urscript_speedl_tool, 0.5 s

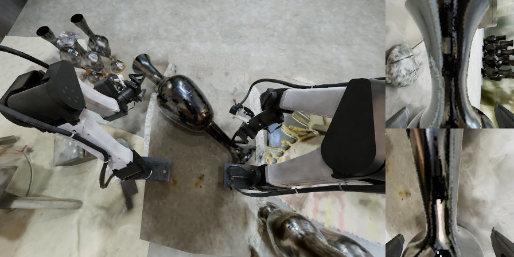R 179 569 120, -48 85 -22, 57 50 66, 91. L -273 543 385, 43 37 82, 34 -91 23, 92. Camera 709, -4 97 26, 100 4 0

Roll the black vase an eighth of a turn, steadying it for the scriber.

speedl(in_tool([0.001, 0.000, 0.012, 0.00, 0.00, -0.01]), a=5) # right
rq_move(0) # right
speedl(in_tool([0.000, 0.000, 0.000, 0.00, 0.00, 0.00]), a=5) # left
rq_move(0) # left
